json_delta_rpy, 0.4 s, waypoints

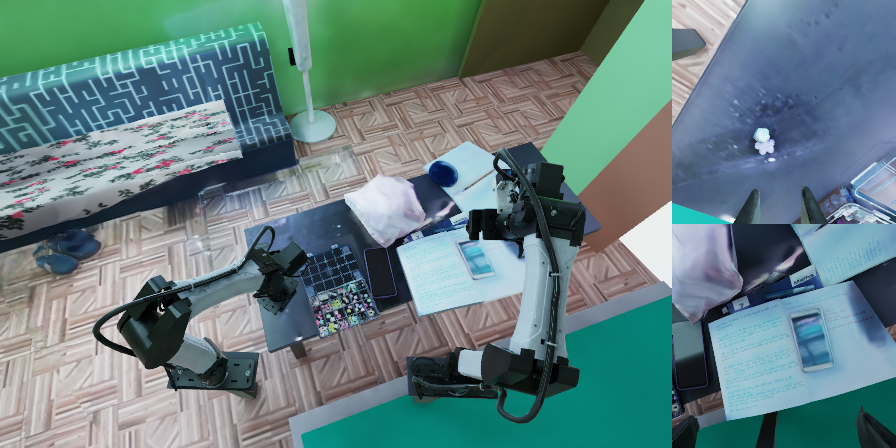R 277 -349 310, 47 1 -88, 2 -100 0, 92. L 181 143 47, 3 -4 -100, 85 -53 5, 22. Camera -142 -20 993, 52 2 -85, 3 -100 -1

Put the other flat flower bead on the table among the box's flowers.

{"right": {"position": {"x": 0.1, "y": 0.2, "z": 0.2}}, "left": {"position": {"x": -3.8, "y": 10.5, "z": -16.5}, "rotation": {"roll": 0.8, "pitch": 0.5, "yaw": 2.4}, "grip": 0.25}}
